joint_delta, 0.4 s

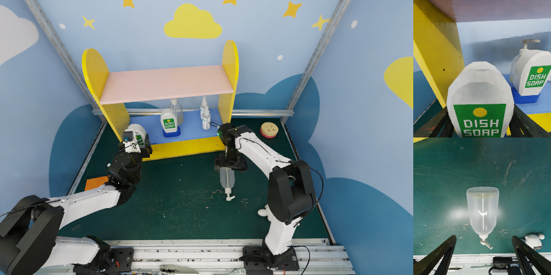R joints 24 107 86 -70 0 24, 319 -174 110, -1 0 -100, -3 -100 0, 92. L joints -25 84 31 53 -31 3, 406 220 241, 99 13 2, 13 -99 -4, 71. Camera -52 -56 800, 63 -2 -78, -1 -100 2

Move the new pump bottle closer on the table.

R500500500500500500501 L498491500533499502458
